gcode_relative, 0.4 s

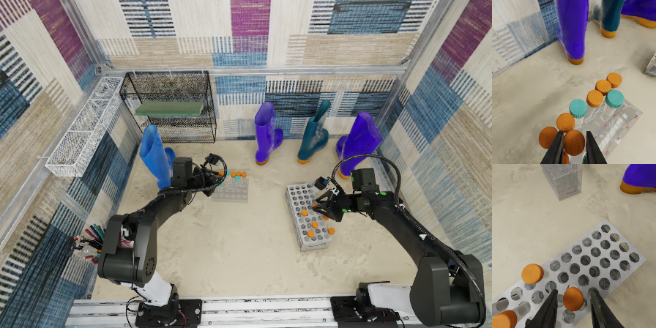R 298 -191 137, 36 61 -71, 86 -51 0, 33. L 428 163 140, 63 -59 -50, -70 -71 -5, 20. Camera -114 60 889, 62 0 -78, -2 -100 -1

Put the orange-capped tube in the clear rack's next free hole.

T1 G91 G1 X0.5 Y-0.2 Z0.0 A-0.1 B-0.1 C-0.3 S33.5
T2 G91 G1 X0.8 Y2.2 Z0.3 A0.0 B0.0 C0.0 S40.2
